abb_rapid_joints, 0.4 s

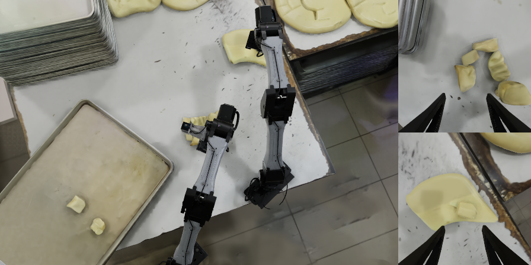R joints -39 137 132 -72 6 21, 393 -566 105, 12 -22 -97, -87 -49 0, 67. L joints -60 139 131 -82 -18 -88, 277 -155 82, 26 16 -95, 46 -89 -2, 71. Camera 96 46 1459, 15 -15 -98, -68 -73 0
T_ROB_R: MoveAbsJ [-38.5,136.8,131.9,-71.8,5.6,20.8], vmax, fine, tool0;
T_ROB_R: g_MoveTo 67.3;
T_ROB_L: MoveAbsJ [-60.2,139.3,131.3,-82.2,-17.6,-87.8], vmax, fine, tool0;
T_ROB_L: g_MoveTo 71.1;

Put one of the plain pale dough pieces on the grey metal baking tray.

T_ROB_R: MoveAbsJ [-38.5,137.7,132.7,-72.4,5.6,20.7], vmax, fine, tool0;
T_ROB_R: g_MoveTo 68.2;
T_ROB_L: MoveAbsJ [-58.7,139.0,122.0,-72.9,-17.6,-86.3], vmax, fine, tool0;
T_ROB_L: g_MoveTo 72.0;
